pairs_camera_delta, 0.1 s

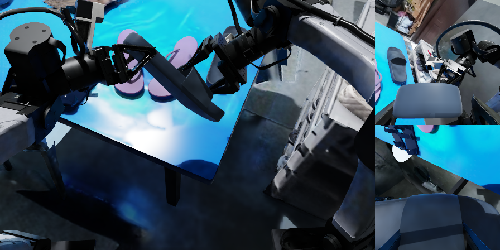R 22 -97 648, -77 43 47, 62 68 40, 67. L -91 -137 585, 85 -38 36, 45 20 -87, 91. Camera 729, 4 -50 -86

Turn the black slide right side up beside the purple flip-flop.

R: position x=-2 y=-1 z=-3 rotation rx=-0.2 ry=-0.8 rz=+0.2 grip=-41 | L: position x=-8 y=+5 z=-1 rotation rx=-0.7 ry=-0.3 rz=-0.3 grip=+1
